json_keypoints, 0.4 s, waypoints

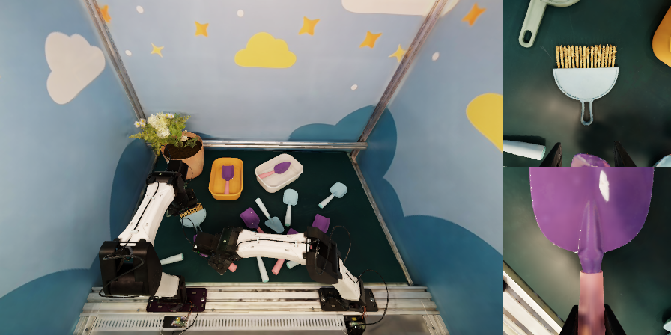R 119 150 60, 11 15 -98, 81 -59 0, 22. L 287 301 148, 19 0 -98, 47 -88 10, 43. Camera -116 70 872, 65 -3 -76, 0 -100 3
{"right": {"points": [106.0, 132.4, 177.8, 102.4, 162.3, 59.8, 136.3, 137.7, 59.9]}, "left": {"points": [264.4, 301.8, 265.8, 302.3, 273.9, 151.0, 272.7, 328.7, 145.0]}}

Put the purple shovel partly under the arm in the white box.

{"right": {"points": [106.0, 132.3, 180.5, 108.9, 158.9, 62.7, 131.0, 142.9, 62.8]}, "left": {"points": [264.5, 301.8, 265.9, 302.5, 273.4, 151.1, 272.6, 329.2, 145.1]}}
